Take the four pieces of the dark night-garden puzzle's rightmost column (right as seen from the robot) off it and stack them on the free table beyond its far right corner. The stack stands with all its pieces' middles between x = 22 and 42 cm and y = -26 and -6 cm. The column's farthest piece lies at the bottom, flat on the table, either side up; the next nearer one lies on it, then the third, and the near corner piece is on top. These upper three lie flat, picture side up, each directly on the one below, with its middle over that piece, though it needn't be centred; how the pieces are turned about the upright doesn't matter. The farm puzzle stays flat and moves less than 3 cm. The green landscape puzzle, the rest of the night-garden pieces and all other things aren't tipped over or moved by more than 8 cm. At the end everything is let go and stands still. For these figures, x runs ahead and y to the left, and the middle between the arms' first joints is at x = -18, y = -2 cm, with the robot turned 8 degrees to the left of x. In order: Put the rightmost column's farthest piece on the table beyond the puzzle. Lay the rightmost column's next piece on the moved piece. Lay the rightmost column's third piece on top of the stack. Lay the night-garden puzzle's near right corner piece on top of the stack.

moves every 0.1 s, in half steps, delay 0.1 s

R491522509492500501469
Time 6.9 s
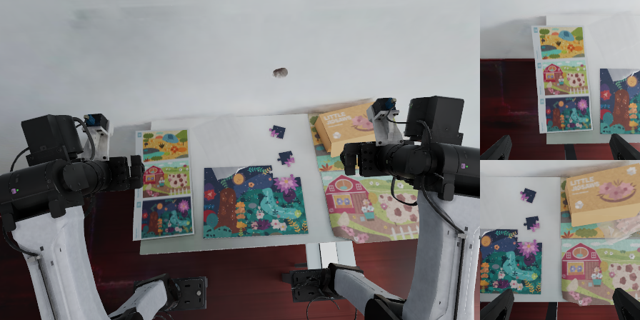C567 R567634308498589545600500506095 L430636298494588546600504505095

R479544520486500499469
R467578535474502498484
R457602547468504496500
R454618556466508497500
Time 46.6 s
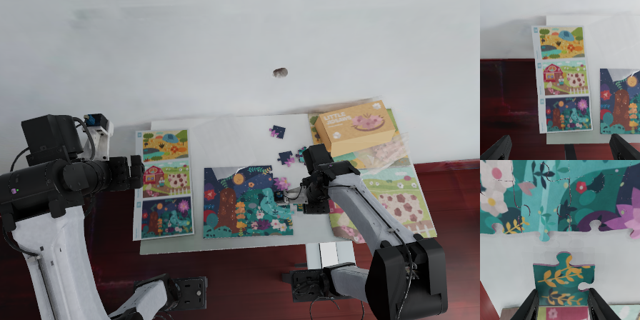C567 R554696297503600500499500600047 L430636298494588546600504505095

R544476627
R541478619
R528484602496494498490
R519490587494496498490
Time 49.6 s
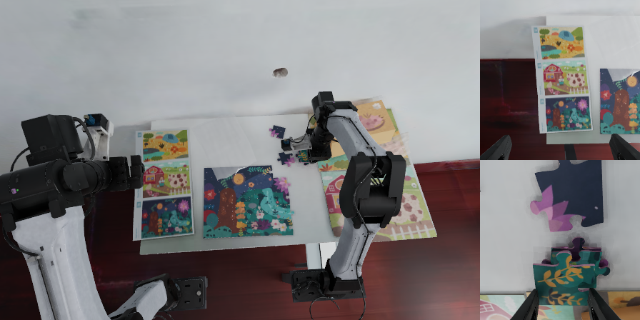C567 R562700337503600498498502600047 L430636298494588546600504505095

R506514524504496500490
R506512522
R505506518
R505504516
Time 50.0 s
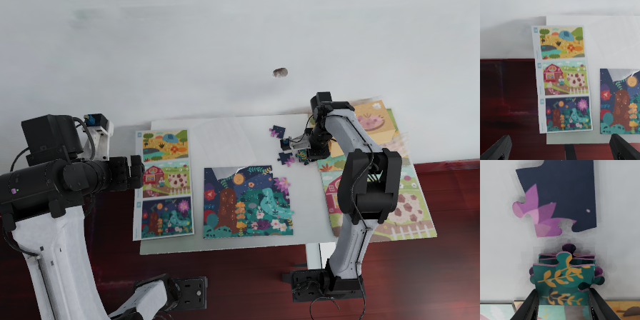C567 R562703339503600498498502600047 L430636298494588546600504505095

R505502512502498500514
R505500512502498500511
R507500510502498500508
R507500510
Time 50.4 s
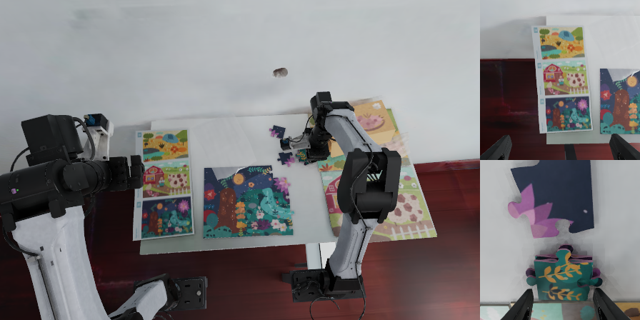C567 R562703339503600499497501600058 L430636298494588546600504505095

R505500510
R507500510
R505480512
R505458516
R507440512
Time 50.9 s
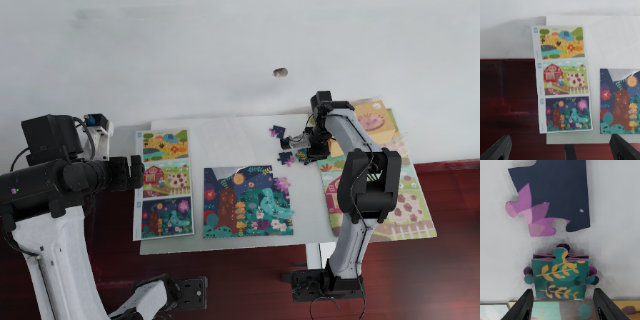C567 R562702341503600500497500600058 L430636298494588546600504505095

R506432502
R507436481492500499500
R506434471492500499500
R505434462492500499500
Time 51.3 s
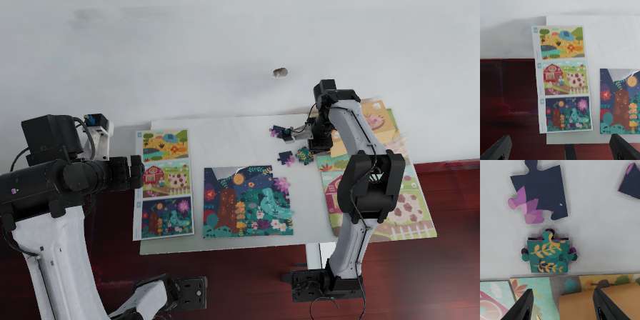C567 R561693343503600502497499600058 L430636298494588546600504505095

R505426460
R503424466
R502428474
R503446482
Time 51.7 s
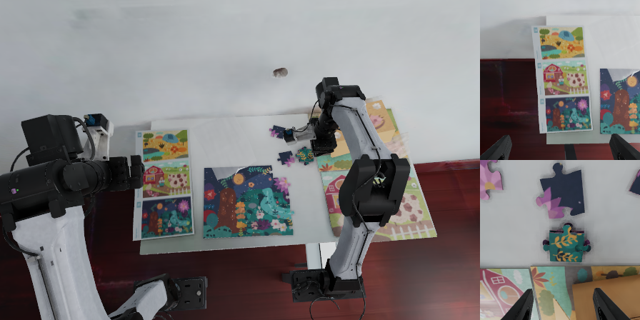C567 R562687338503600497497503600058 L430636298494588546600504505095

R503462488
R504472494
R502472496
R502472498
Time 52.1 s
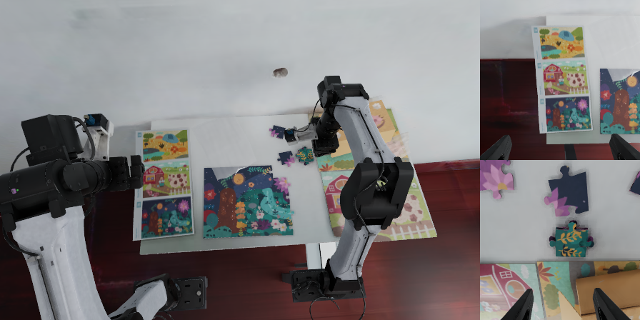C567 R562684337503600497497503600058 L430636298494588546600504505095

R502472498
R502472498
R502472500506500500500
R502472500506500500500
R502472500506500500500
R502472500506500500500
R502472500506500500500
R502474498
R502482500
R502492500
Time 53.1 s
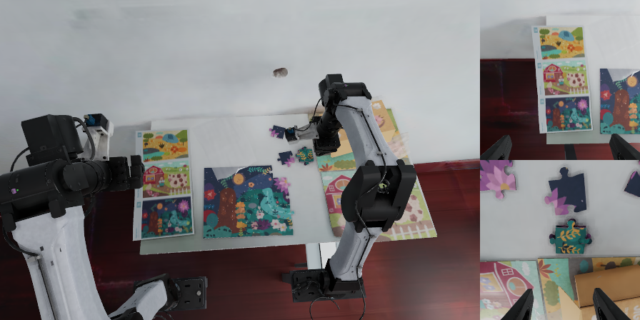C567 R562682336503600499497501600058 L430636298494588546600504505095

hold
hold
hold
hold
